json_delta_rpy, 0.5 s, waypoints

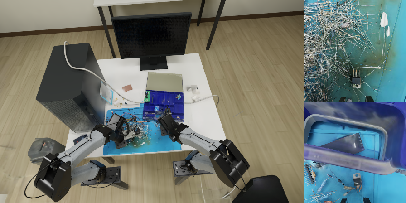R 234 -139 38, 54 5 -84, 5 -100 -3, 18. L 170 99 42, 11 -32 -94, -98 -21 -5, 20. Camera -141 -42 931, 53 -2 -85, -8 -100 -3

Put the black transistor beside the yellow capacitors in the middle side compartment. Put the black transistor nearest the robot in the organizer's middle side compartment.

{"right": {"position": {"x": 19.6, "y": 0.2, "z": -32.4}, "rotation": {"roll": -2.5, "pitch": 1.8, "yaw": -0.4}, "grip": 0.20}, "left": {"position": {"x": 4.5, "y": -10.2, "z": -30.9}, "rotation": {"roll": 2.2, "pitch": 4.5, "yaw": 1.3}, "grip": 0.21}}
